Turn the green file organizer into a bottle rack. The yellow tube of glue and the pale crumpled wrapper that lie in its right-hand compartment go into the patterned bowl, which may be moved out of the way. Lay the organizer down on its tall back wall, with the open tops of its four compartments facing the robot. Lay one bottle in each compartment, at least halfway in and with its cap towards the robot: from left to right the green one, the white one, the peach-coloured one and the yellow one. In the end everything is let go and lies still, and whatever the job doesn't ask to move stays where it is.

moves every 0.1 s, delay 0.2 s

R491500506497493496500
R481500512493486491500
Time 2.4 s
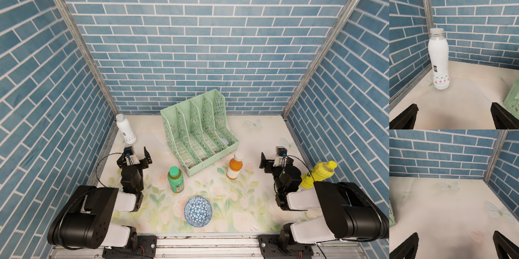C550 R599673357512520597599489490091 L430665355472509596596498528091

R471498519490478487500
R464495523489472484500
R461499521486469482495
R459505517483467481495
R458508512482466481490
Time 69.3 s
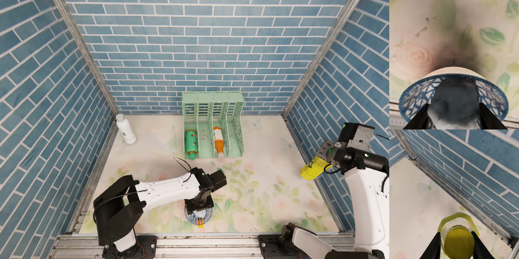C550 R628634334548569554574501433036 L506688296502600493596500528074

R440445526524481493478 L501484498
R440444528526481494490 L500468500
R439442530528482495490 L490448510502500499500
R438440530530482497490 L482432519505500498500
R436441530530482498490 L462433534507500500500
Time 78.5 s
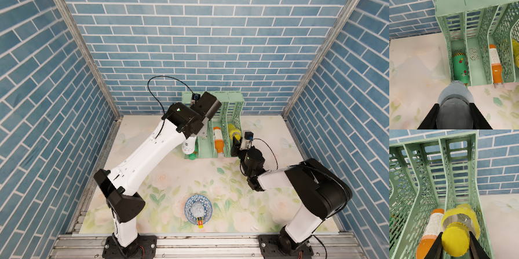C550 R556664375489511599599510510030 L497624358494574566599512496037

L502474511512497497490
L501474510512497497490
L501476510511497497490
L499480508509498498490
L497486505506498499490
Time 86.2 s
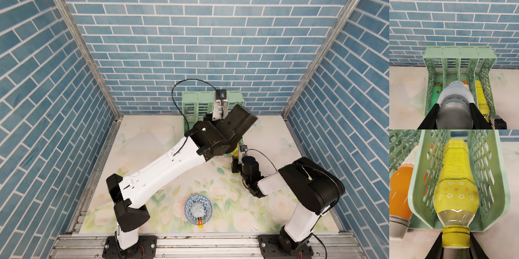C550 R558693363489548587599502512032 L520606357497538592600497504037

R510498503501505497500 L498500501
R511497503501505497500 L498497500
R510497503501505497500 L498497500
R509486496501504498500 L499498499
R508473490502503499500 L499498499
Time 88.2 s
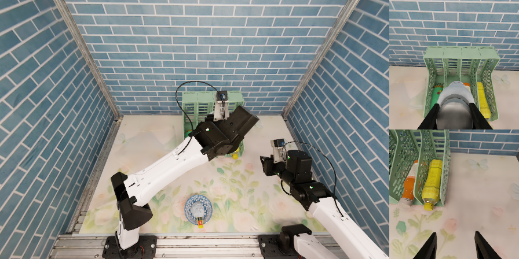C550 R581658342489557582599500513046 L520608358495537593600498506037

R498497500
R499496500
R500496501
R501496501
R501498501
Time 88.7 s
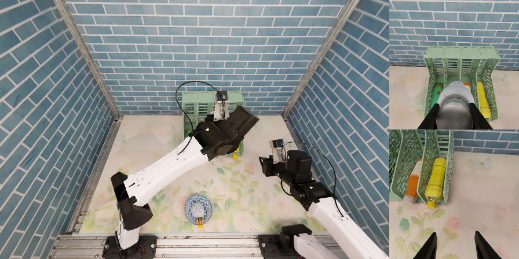C550 R580658342487557581599501516046 L520608358495537593600498506037

hold
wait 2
L496507498496500502490
L492514497492500503490
L494522502495500502490
L497531508499501500490
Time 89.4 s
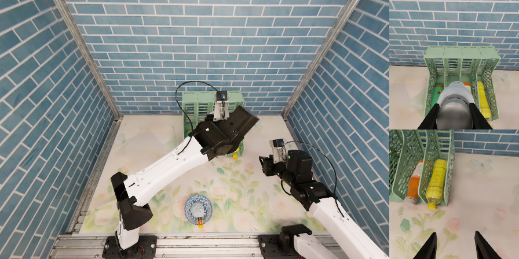C550 R580657342486556581599501516046 L519608357495538592600498507037

L499539512503501500490
L499536512505501499490
L501523513509502496490
L501512515512502493490
L500510519514502492490
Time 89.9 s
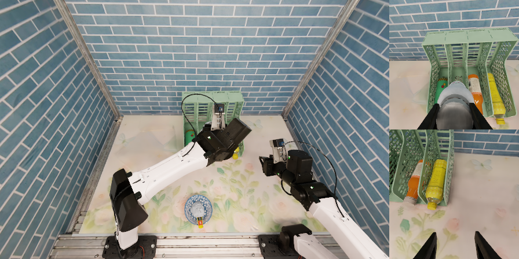C550 R580657342487556581599501516046 L518628361491541591600507507037

L499511524514501493490
L498515532514501494490
L499517538514501495490
L501525542513502496490
L504536542511502497490
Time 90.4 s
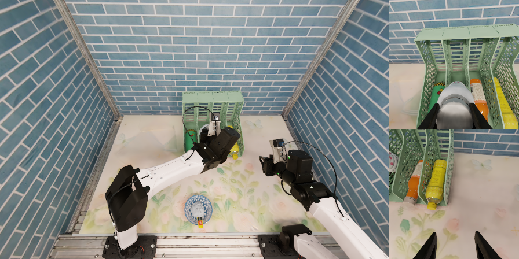C550 R580657342487556581599501516046 L516637369491530595600503508037

L506541533507504499490
L506540525504504500490
L505536512502504499490
L503533503500503498490
L503535488497502497505
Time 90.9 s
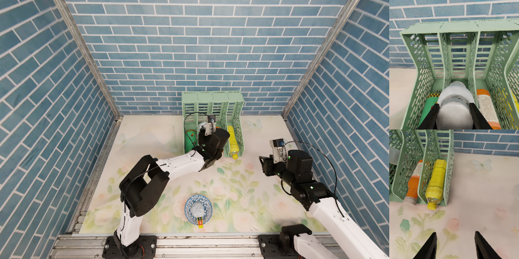C550 R580657342487556581599501516046 L515653382490524596599503510037

L504538477494502496500
L504544469491502497500
L505554462487503498500
L507565459483506501500
L508576458480508503500
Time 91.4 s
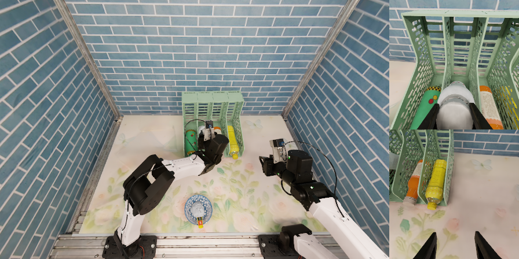C550 R580657342487556581599501516046 L514658378486523596599495515038

L507582461478510504500
L506587464476511505500
L505588469476511506500
L503591472476511507500
L502594473475511509500
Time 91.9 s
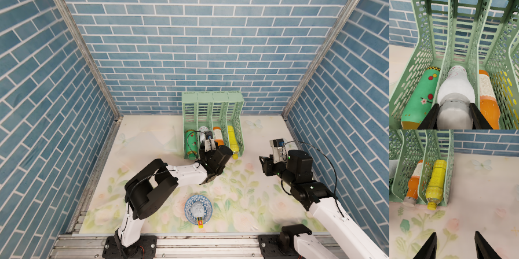C550 R580657342487556582599501516046 L516666369487528595598490516038

L500597472475511511500
L498587474476511512500
L495577475478511513500
L493568477479510513500
L493562479481509512500
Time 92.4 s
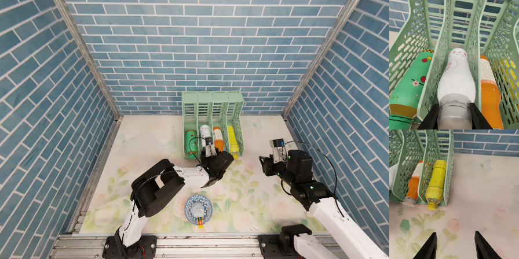C550 R580657342487556582599501516046 L518677367490535593598488515038

L493560480481509512518
L493560480482509512518
L493552482484508511512
L494535486488506508500
L498517492493504504500
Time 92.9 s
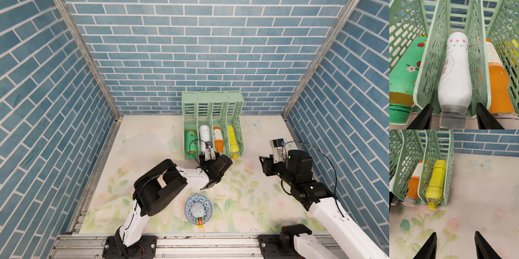C550 R580657342487556582599501516046 L517689363493544589599495510055

L500504497497502502500
L500488492
L500474486
L495451478
L489430474502501498500
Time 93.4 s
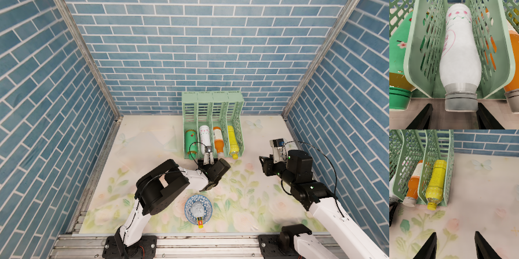C550 R580657342487556582599501516046 L516694360493552585600502506055

L472418479502501497500
L457420485500502497500
L445433488497504500500
L437443492495505502500
L435449492495506503500
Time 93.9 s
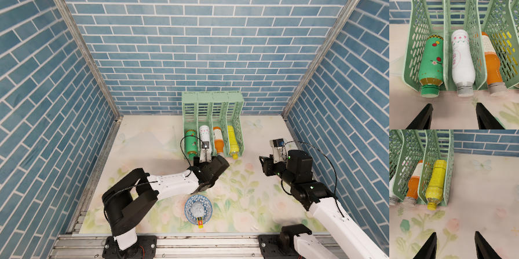C550 R580657342487556582599501516046 L507667352499552586600497502055

L437451490495508503500
L438452487495509503500
L439453486496510503500
L440456483497511503500
L442455482498511503500
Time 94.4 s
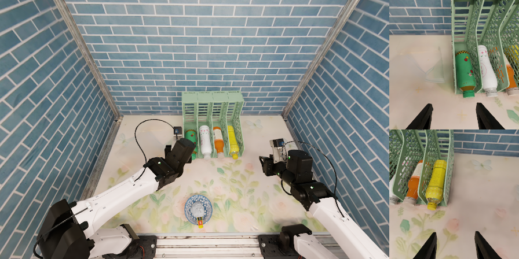C550 R580657342487556582599501516046 L480646350502556583600497499055

L444451480499512502500
L447446479501512501500
L457451480503512501500
L469459480503512501500
L489474485502511501500
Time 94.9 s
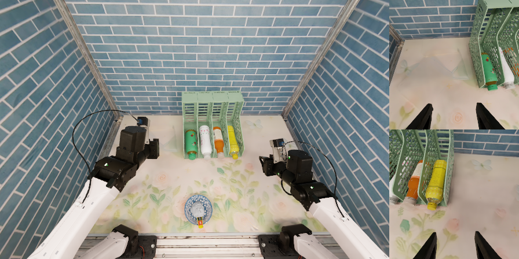C550 R580657342487556582599501516046 L451629344504558582600499496055

L501483491502509501500
L506486495504507501500
L505484497505504500500
L503482499506503500500
L502481500507502499500
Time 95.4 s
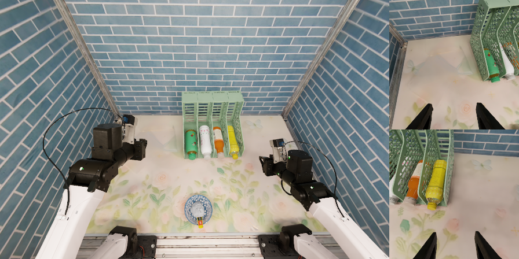C550 R580657342487556582599501516046 L448628341509561579599500488055

L501482500507501499500
L500485501506500500500
L500490502504500500500
L499494504
L499498503
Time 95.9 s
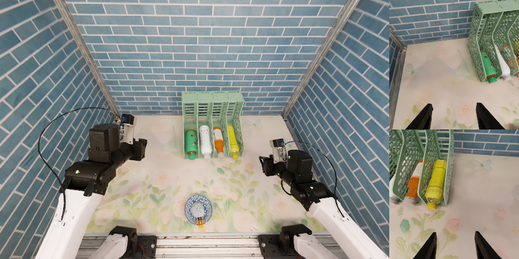C550 R580657342487556582599501516046 L448624340511557581599500486055

L499500502
hold
hold
hold
L500502501
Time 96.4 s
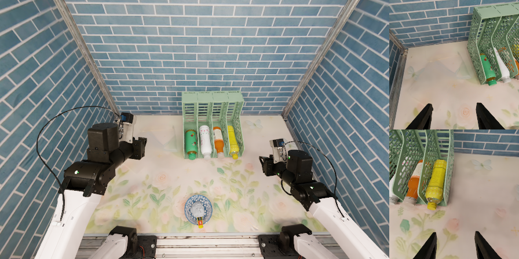C550 R580657342487556582599501516046 L448623341511556582599500486055

hold
hold
hold
hold
hold
hold
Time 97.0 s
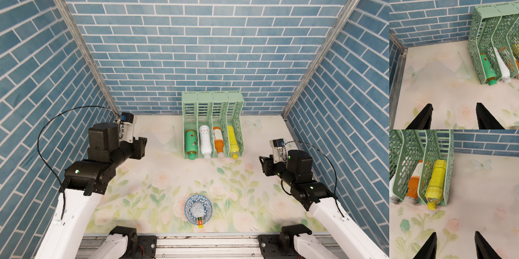C550 R580657342487556582599501516046 L448623341511556582599500486055

hold
hold
hold
hold
hold
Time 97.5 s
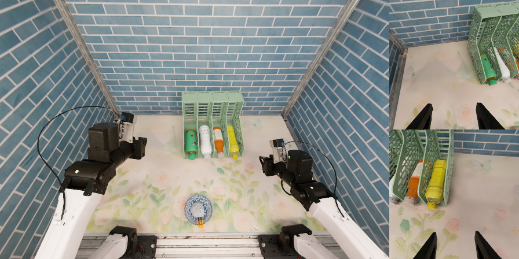C550 R580657342487556582599501516046 L448623341511556582599500486055

hold
hold
hold
